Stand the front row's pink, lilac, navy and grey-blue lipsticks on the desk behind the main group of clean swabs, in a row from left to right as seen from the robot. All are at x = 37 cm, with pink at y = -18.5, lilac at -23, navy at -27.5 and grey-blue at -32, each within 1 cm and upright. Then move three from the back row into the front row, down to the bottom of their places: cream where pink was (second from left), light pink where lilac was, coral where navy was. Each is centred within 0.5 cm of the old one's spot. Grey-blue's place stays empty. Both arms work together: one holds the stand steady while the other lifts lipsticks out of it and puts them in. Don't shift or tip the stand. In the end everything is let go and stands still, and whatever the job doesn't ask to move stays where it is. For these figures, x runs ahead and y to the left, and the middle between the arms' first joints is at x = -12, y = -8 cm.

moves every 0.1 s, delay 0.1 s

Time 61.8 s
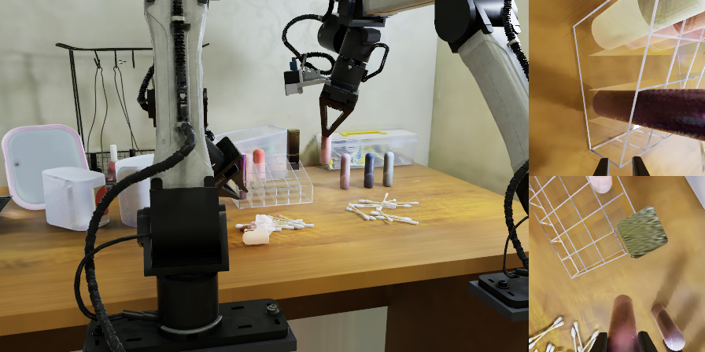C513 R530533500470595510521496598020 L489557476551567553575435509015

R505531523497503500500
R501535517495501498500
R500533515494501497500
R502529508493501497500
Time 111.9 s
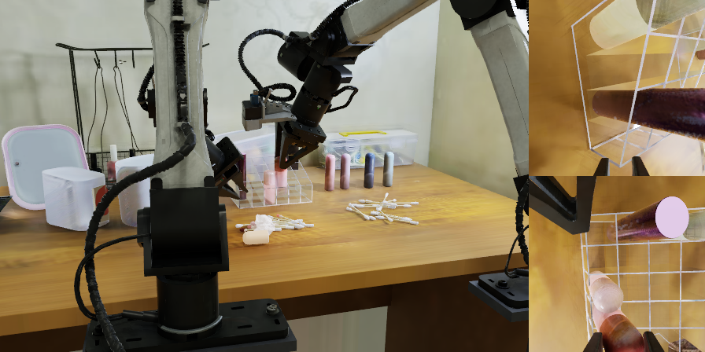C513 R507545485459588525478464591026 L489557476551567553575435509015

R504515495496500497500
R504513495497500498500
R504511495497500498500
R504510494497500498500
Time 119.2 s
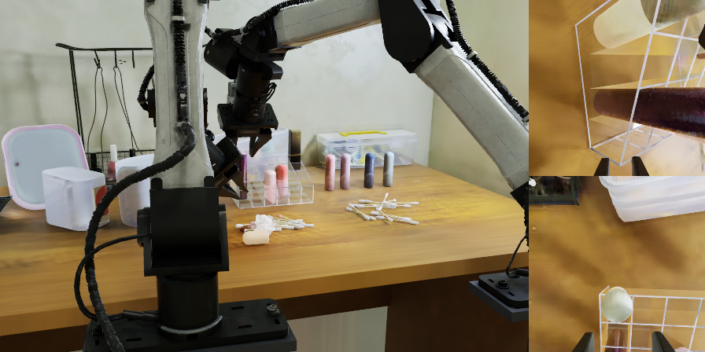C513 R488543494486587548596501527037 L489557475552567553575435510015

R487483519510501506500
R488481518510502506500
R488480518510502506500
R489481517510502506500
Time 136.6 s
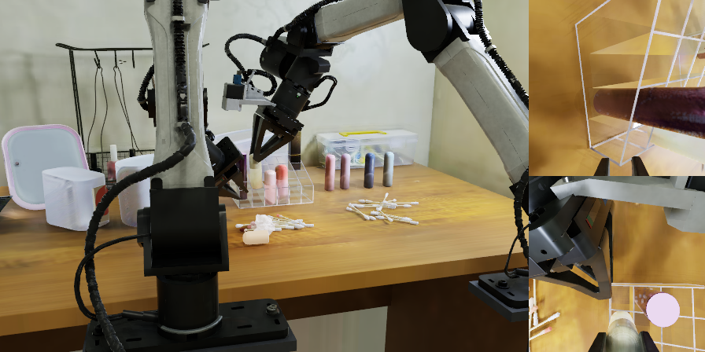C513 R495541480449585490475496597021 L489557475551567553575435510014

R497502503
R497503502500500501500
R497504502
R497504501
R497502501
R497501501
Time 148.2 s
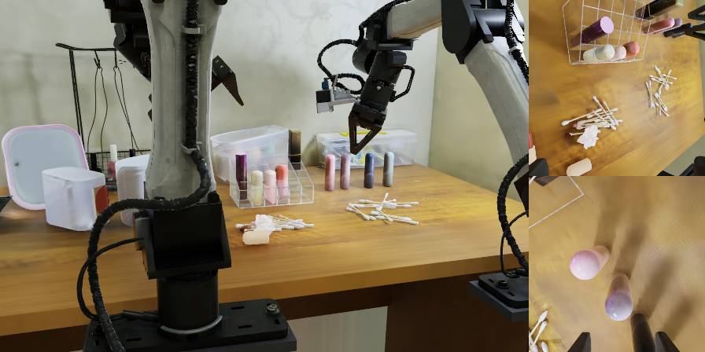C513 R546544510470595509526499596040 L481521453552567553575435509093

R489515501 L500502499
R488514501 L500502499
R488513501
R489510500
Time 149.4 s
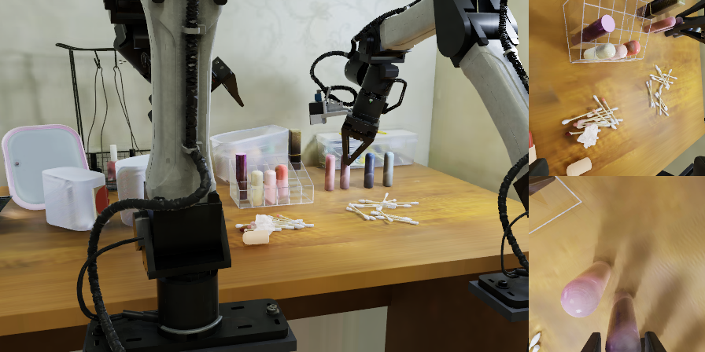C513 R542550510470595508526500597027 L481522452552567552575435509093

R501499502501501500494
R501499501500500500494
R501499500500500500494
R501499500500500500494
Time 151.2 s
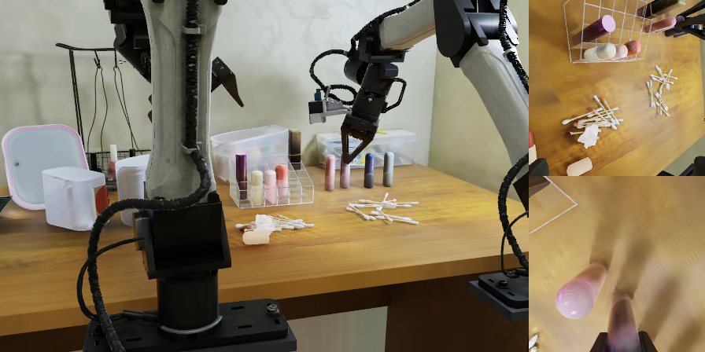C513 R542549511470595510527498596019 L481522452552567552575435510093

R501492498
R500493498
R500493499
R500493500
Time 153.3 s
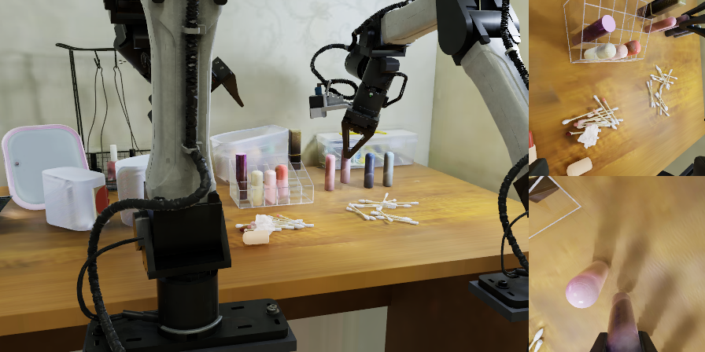C513 R543547510470595510527498596019 L481522452552567552575435510093

R505507499
R505509499
R505510500
R504507502
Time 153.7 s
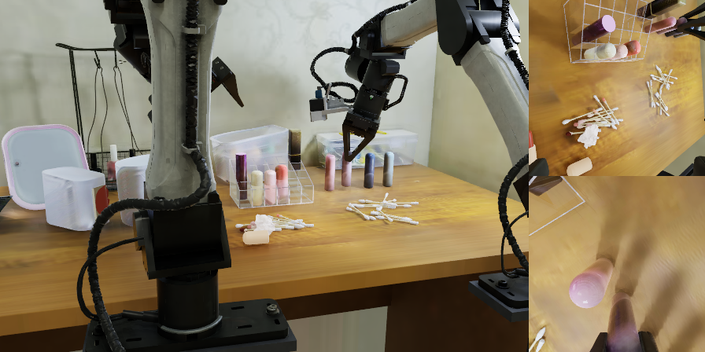C513 R543548509471595508526500597019 L481522452552567552575435510093

R504504503
R504504504
R504504504
R503502504
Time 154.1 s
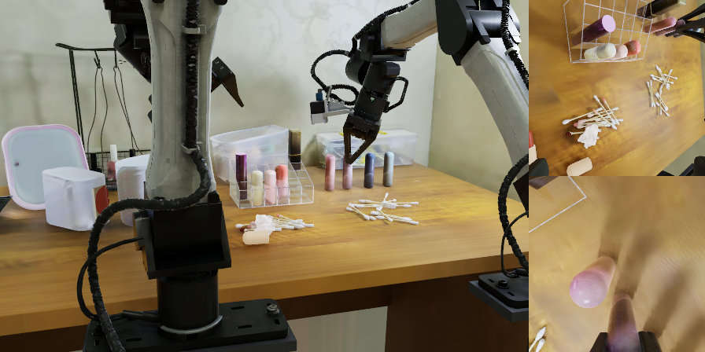C513 R544549509471595508526500597019 L481522452552567552575435510093

R500501502
hold
hold
R498500499
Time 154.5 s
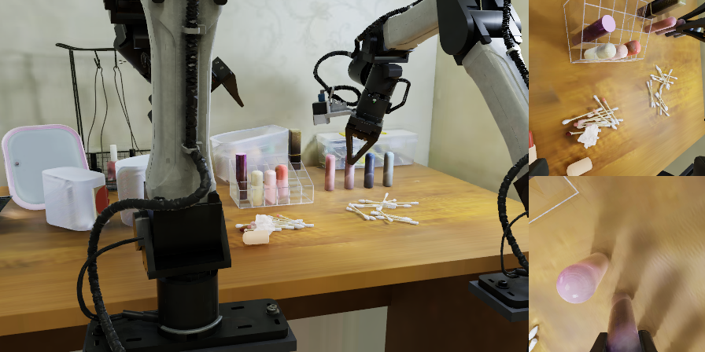C513 R544550510471595509526499597019 L481522452552567552575435510093

hold
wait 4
R499500499499500500516
R499500499499500500516
R499500500499500500510
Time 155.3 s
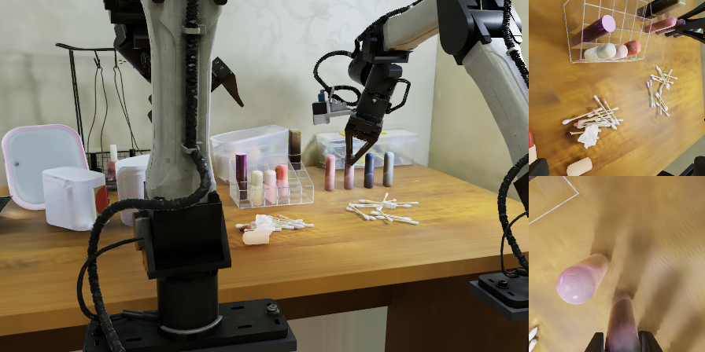C513 R544550510470595509526499597029 L481522452552568552575435510093

hold
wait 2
R499491501501500501500
R499484501503500501500
R500468497506500502500
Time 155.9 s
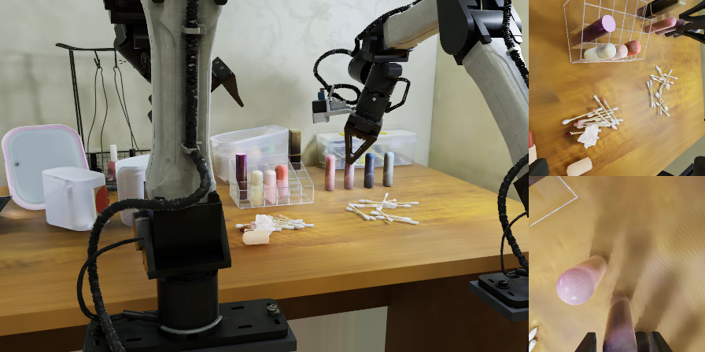C513 R544549511470595510526498597034 L481522452552568552575435510093

R501452494509500504500
R502450480508500503540
R503461465505500502540
R504478456501500501540
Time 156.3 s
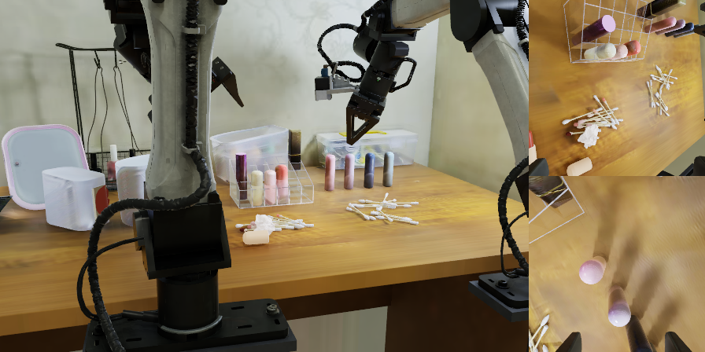C513 R544536508467593518526491596063 L481522452552568552575435510093

R503494468499501500522
R499497471500501500512
R498498469
R499496459
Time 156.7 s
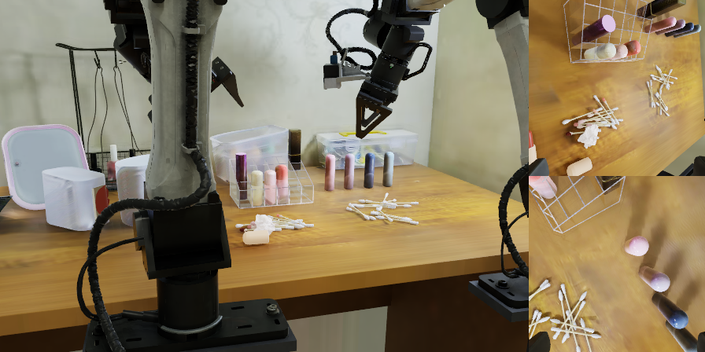C513 R547532496467593517525492596093 L481522452552568552575435510093

R499492470
R500490472503502501500
R501495473502503500500
R502499469
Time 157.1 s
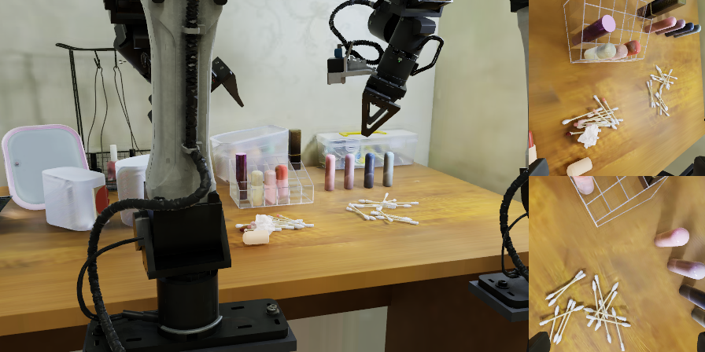C513 R547528484466592517525491597093 L481522452552568552575435510093

R501498473
R501499482501503499500
R503501486501503499500
R503504487500503498500
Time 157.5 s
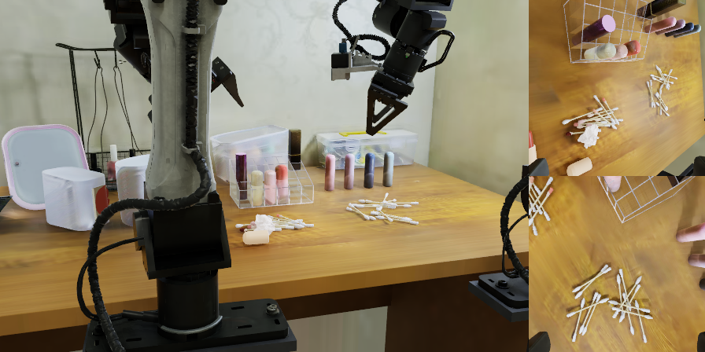C513 R547526475465592517524491597093 L481522452552568552575435510093

R503504488500503498500
R502503490501503498500
R503503491501503498500
R503503491501503498500
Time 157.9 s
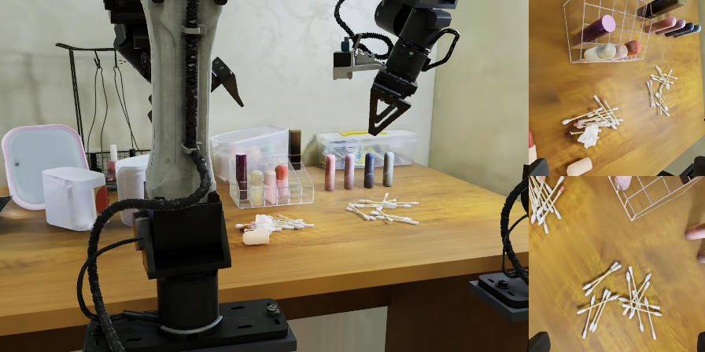C513 R547525472464592517525492597093 L481522452552568552575435510093

R503504492501503498500
R503504493500502497500
R503505496500502497500
R503505498500503497500
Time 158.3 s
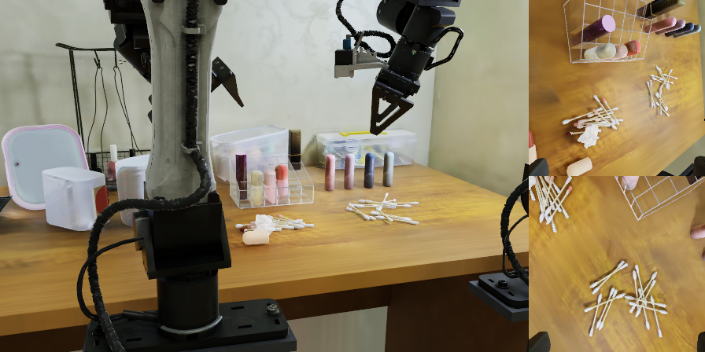C513 R547525469464592517525492597093 L481522452552568552575435510093

R503505498500503497500
R503506498500503497500
R504506499500502497500
R504506499500502497500
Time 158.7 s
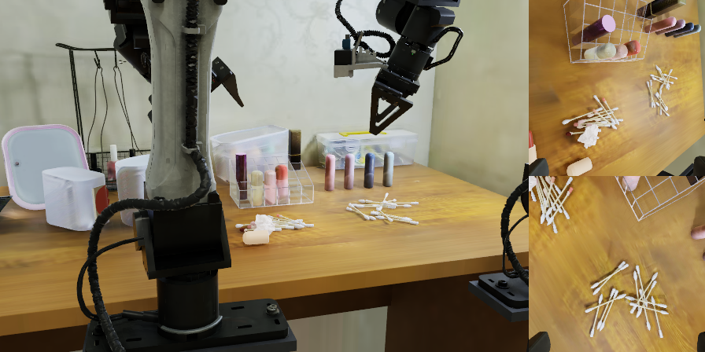C513 R547525469464592517525492596093 L481522452552568552575435510093

R503504500501502497500
R502502500
hold
R500500502
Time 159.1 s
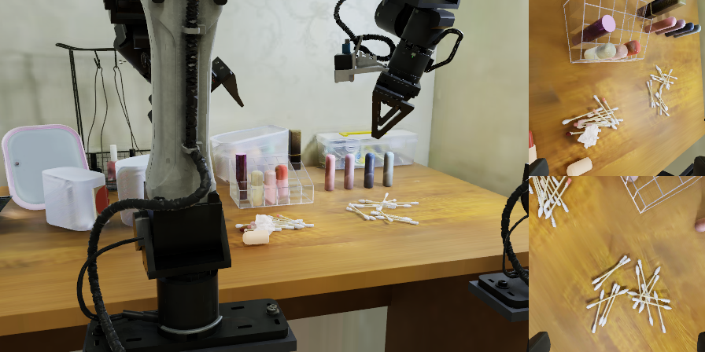C513 R547526468467593517526491596093 L481522452552568552575435510093

R500500502
hold
hold
hold
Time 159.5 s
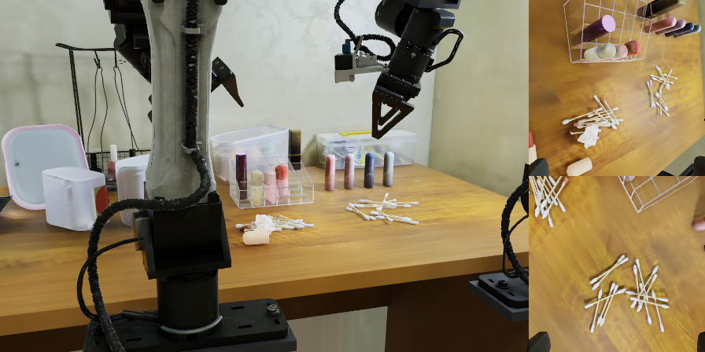C513 R548526468467593518527490596093 L481522452552568552575435510093

hold
hold
hold
hold
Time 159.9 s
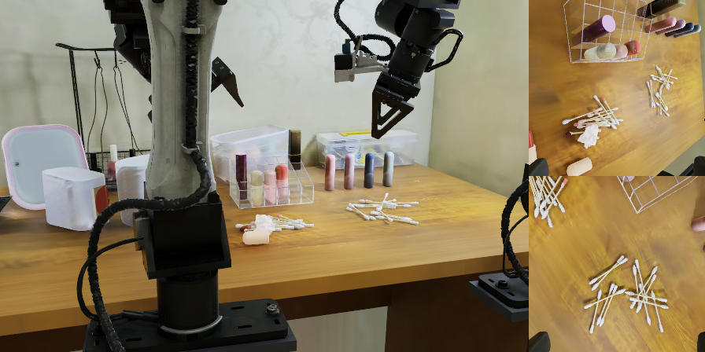C513 R548526468467593519527490596093 L481522452552568552575435510093

hold
hold
hold
hold
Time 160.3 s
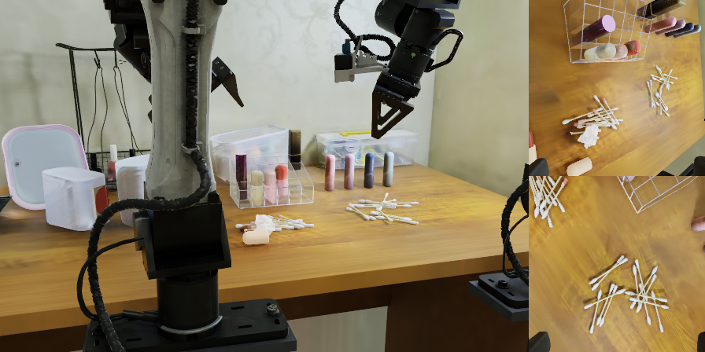C513 R548526468467593519527490596093 L481522452552568552575435510093

hold
hold
hold
hold
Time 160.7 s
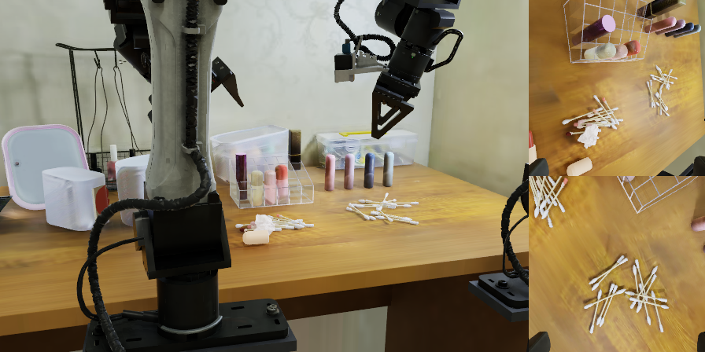C513 R548526468467593519527490596093 L481522452552568552575435510093

done
